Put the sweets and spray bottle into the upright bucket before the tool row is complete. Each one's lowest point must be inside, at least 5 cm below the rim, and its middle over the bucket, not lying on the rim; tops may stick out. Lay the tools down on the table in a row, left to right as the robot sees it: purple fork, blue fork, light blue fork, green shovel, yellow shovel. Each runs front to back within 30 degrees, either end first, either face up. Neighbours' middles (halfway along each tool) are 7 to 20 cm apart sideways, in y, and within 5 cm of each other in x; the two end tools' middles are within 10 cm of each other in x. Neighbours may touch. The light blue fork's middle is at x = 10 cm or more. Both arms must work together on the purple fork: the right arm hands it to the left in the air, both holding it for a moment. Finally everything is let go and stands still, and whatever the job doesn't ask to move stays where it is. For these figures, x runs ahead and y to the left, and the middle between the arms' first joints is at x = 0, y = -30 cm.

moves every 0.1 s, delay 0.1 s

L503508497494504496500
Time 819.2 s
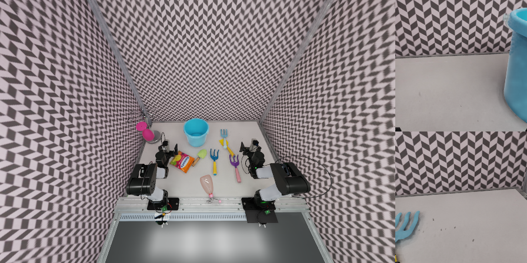C550 R594687377508511599600502492094 L444689377513513598599498488093

L506517494487508493500
L506516493484510488500
L505509494484511485500
L506505495484512483500
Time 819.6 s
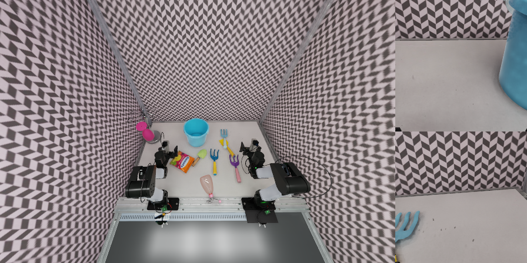C550 R594687377508511599600502492094 L444694375518524595598491484093

L508505494483513482500
L509507493481514481500
L510508492481514480500
L510507491481514480500
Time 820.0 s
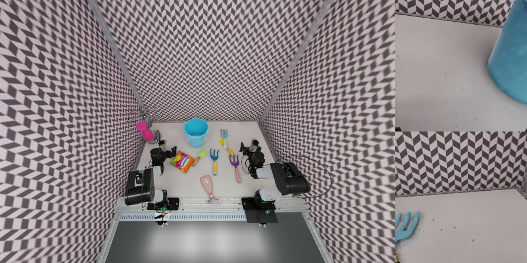C550 R594687377508511599600502492094 L443696374530535589594472479093

L511507489481514480500
L510508489480514480500
L510510489480514480500
L509511489480514480491
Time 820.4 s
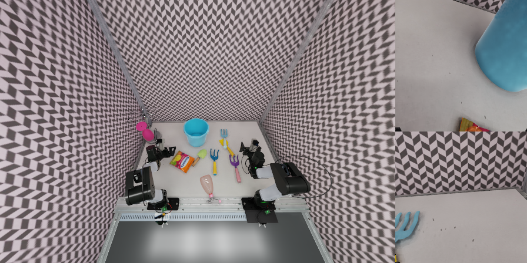C550 R594687377508511599600502492094 L443698373544543579586453478093

L509510488480514480491
L509508488481515480477
L509506487482515480481
L510506485482515479480
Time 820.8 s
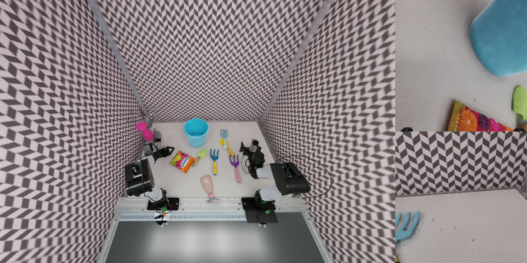C550 R594687377508511599600502492094 L442702372559549564574435482071

L511506483481515479489
L511504483481515478494
L511502482481514478500
L510501481481513477500
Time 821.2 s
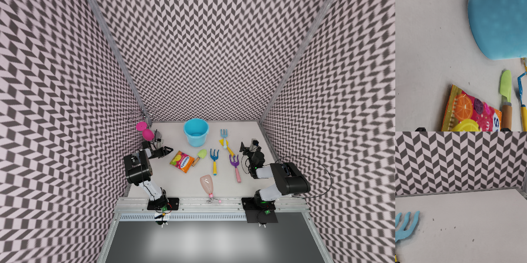C550 R594687377508511599600502492094 L442706371573549547561422488056

L510499480481512477500
L510497480480512477500
L511494479480511476500
L510490482484507480500
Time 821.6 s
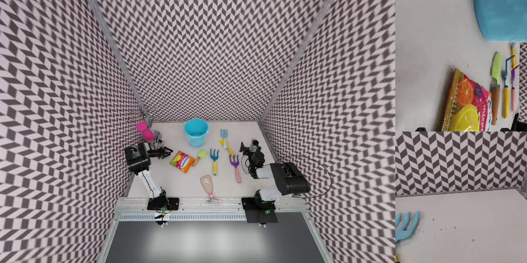C550 R594687377508511599600502492094 L442711369585544529547412497056

L509488485488505483500
L506488490491503486500
L503490497494502487500
L503491497495501489500
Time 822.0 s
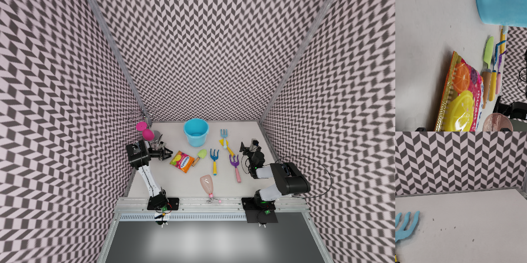C550 R594687377508511599600502492094 L443712366591538518538408502056

L503490496495499491500
L503487497496498492500
L503488499496498493500
L502488500496497493500
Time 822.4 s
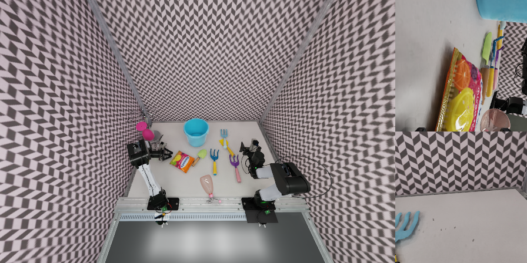C550 R594687377508511599600502492094 L444712365592536515536407503056

L502489500496497493500
L502491499496497494500
L502494499496498495500
L502497499497499497500
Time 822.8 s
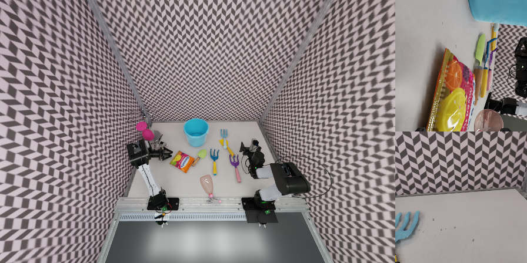C550 R594687377508511599600502492094 L444710365593532516532405504056

L501499499
hold
hold
hold
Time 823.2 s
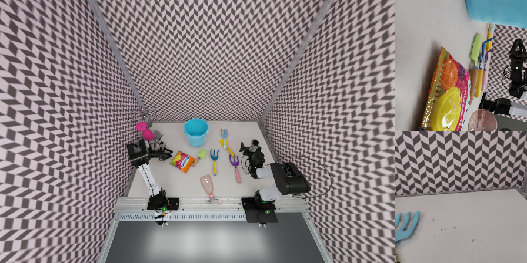C550 R594687377508511599600502492094 L444709365594530516530405507056

hold
L499506501
L499512501502500501500
L499518501
L499522501
L500520501
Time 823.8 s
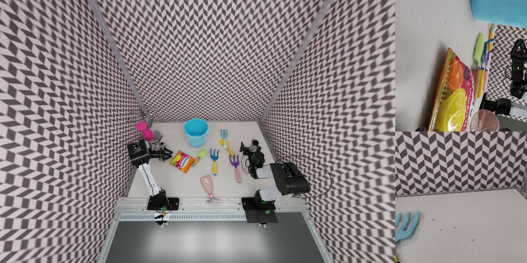C550 R594687377508511599600502492094 L444712365594530516530405507056

L501517500
L505511497
L508511495
L512511493
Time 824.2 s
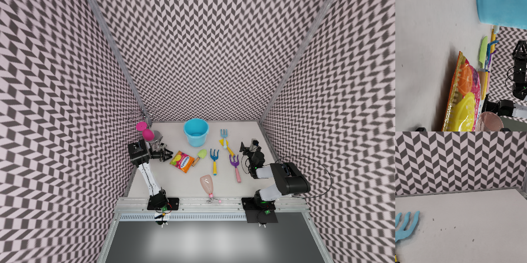C550 R594687377508511599600502492094 L444714366594530518529404506056

L515510490
L513510489
L514510488499503503500
L514510489499503503500
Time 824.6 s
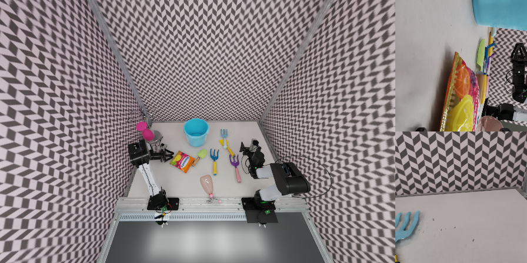C550 R594687377508511599600502492094 L446714365594528521527404504055

L515510488498504503500
L512510489498504504500
L511510490498504504500
L511509488498504504500
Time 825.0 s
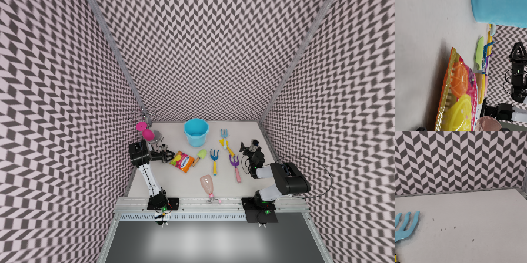C550 R594687377508511599600502492094 L448714364594527521526404505055

L512509487497504504500
L511509488497504504500
L509509490498504504500
L506509491498504505500
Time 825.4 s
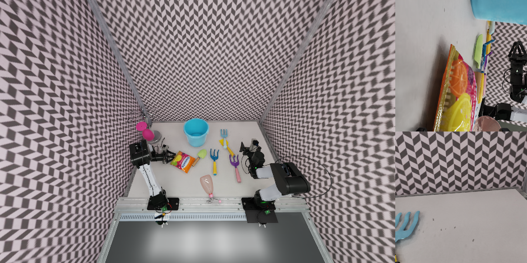C550 R594687377508511599600502492094 L450714363594526521526404506055

L506509492498504505500
L506509492498504505500
L506509492498504505500
L506509491498504505500
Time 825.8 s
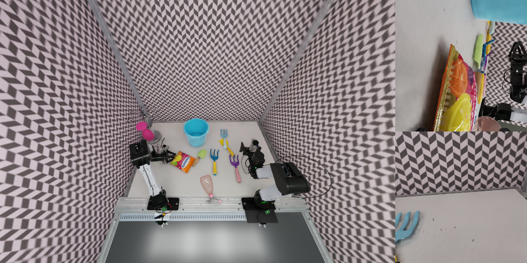C550 R594687377508511599600502492094 L450714363594526521526404506055

L506509492498504505500
L506509491498504505500
L506503491497504504460
L505497492497504504460
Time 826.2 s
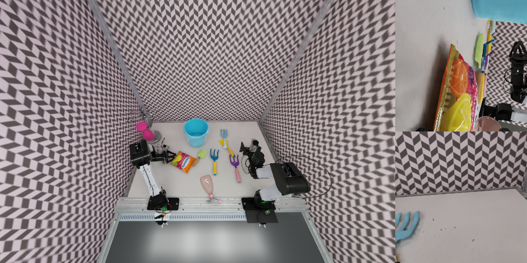C550 R594687377508511599600502492094 L451715362594527520527404506045

L502495496499502503464
L500493498500501502484
L500493499500501502494
L499494499
